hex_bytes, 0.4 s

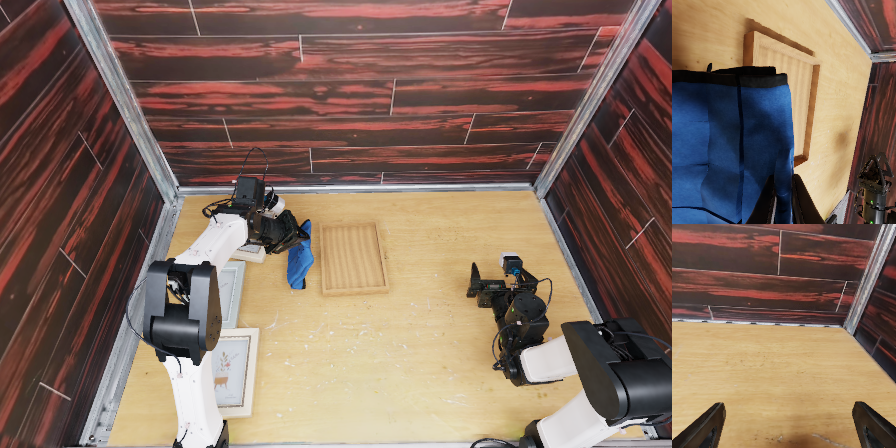R 369 762 490, 9 12 99, 99 -9 -8, 90. L -84 761 579, 65 69 32, 69 -71 14, 9. Camera 882, 0 77 63, 100 0 0

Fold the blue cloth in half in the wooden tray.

80080080080080080000073F92BA1B7A17FF7F0FFF
